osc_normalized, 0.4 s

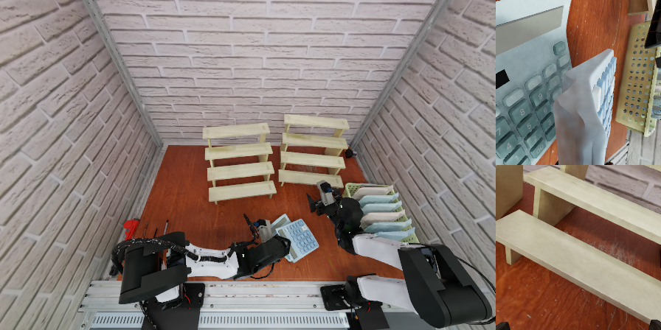R 358 -240 114, 92 24 -30, 31 -92 24, 83. L 156 -90 80, 46 -71 -54, 18 -52 84, 16. Camera -48 60 799, 63 0 -78, 0 -100 1

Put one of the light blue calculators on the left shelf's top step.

[-0.186, 0.309, 0.128, -0.352, -0.437, 0.600, -0.63, 0.068, 0.420, 0.239, 0.234, -0.113, -0.454, 1.00]
